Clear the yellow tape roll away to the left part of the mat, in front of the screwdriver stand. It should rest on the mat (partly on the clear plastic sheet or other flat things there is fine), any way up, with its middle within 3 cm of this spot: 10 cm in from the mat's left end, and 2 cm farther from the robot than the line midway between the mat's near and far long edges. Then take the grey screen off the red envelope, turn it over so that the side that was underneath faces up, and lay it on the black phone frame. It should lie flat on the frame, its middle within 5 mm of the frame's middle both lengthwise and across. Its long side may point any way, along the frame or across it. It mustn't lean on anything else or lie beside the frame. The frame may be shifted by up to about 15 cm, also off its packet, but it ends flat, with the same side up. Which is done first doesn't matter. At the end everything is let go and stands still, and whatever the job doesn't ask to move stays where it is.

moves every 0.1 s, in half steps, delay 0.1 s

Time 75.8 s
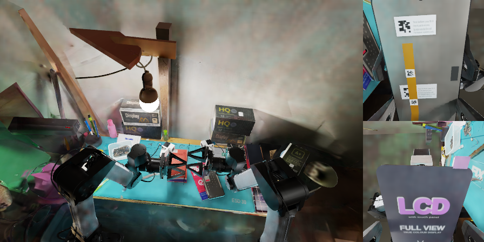C548 R511673353401499512499600495095 L512673343600503493503400501074

R499498518498506500500
R499498518498506500494
R499498516498506500494
R499498516498506500488
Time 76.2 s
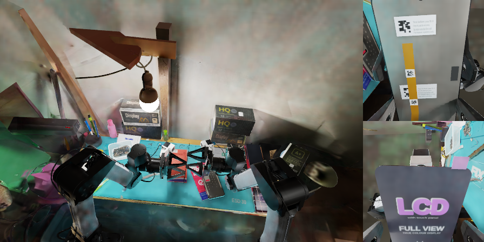C548 R511673353401499512499600495090 L512673343600502493502400500074

R499500516498506500488
R499498516498506500488
R499498516498504500488
R499498516498504500488
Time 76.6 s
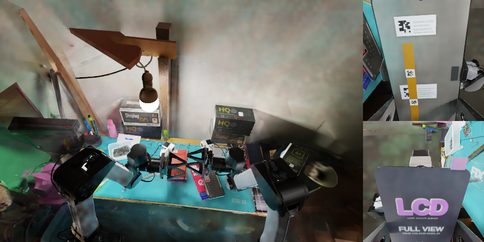C548 R511673353401499513499600495074 L512673343600502493502400500074

R499500514496504501488
R499500514496504501494
R499500514498504500494
R499500514498504500494
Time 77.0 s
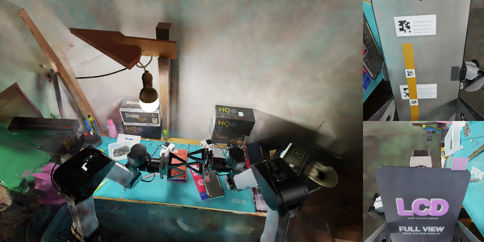C548 R511673353401499513499600495073 L512673343600502493502400500074

R499500514496504501504
R499500514
R499500514
R499500514
R499498514
R499500514
R501498514
R500500512
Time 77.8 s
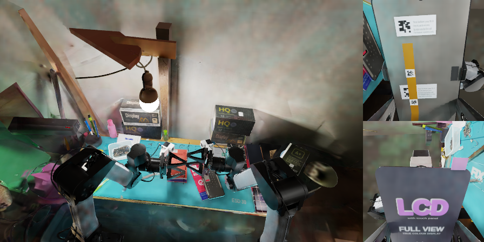C548 R510673353401499513499600495073 L512673344600502494502400500074

R502498512
R502500512
R502498512
R502500512
R502500512
R502500512
R502498512
R502498512
R502498512
R502500510
R502500510
R502500510
R502500510
R502500510
R502500510
R502500510
R501500508 L500500498500500500519
R503500508 L502500498500500500519
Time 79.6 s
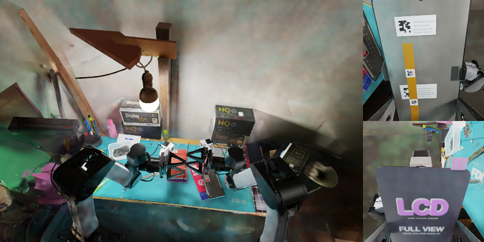C548 R510673354401499513498600494073 L512673344600502495502400500079

R503500504 L502502498500500500513
hold
R501500494 L500504498
R501500494 L501504496
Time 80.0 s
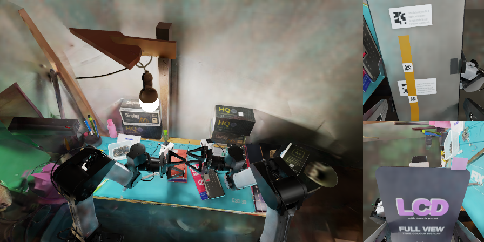C548 R510673356401499516498600492073 L512672344600502495502400499091

R502500491 L495504497
R506500491506496499500 L489506498
R518502489505496495500 L465504498
R528504485505494493500 L441504499
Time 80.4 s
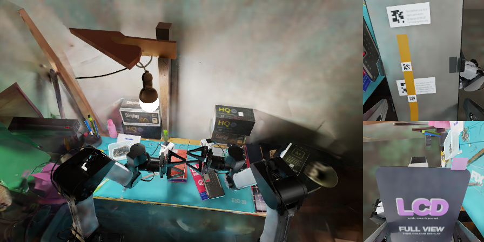C548 R510674356401500516498600491073 L511672344600502494502400499091

R539510479506490477500 L409504501
R546510471510484466500 L390496498
R546512461513476447500 L391492492
R543526456512470435500 L400494486502508500500
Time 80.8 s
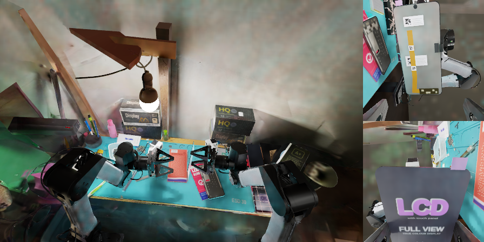C548 R517674358402513518512599493073 L495672348600502498502400500091

R545552445504468422500 L427498481500510502500
R553570433497466409500 L451504476496510503500
R564568427498466401500 L475508476492510501500
R571562422501462394500 L488512478490508502500
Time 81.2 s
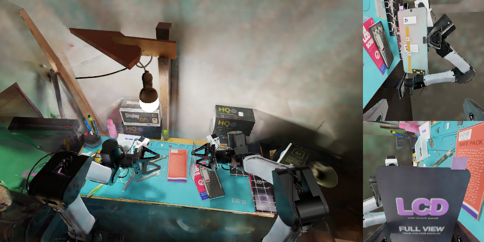C548 R520680359409540513540592497073 L486670347600501496501400496091

R576560417498460391500 L493514483490504502500
R576564415495462395500 L494512489490500502500
R570566414490464402500 L494512491490500502500
R567566425489468408500 L495512493490500502500
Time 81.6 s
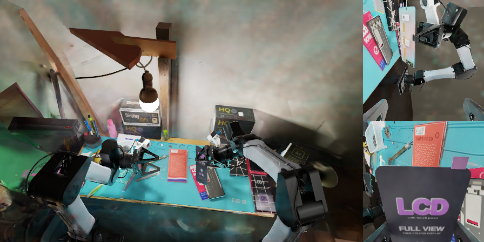C548 R530687354440580505580560508073 L486671346600501494501400496092

R568556441492472412500 L495510493490500502500
R567548453494476414500 L495510493490498502500
R562540460494478424500 L495512495490498502500
R557532465496480432500 L495512495490498502500
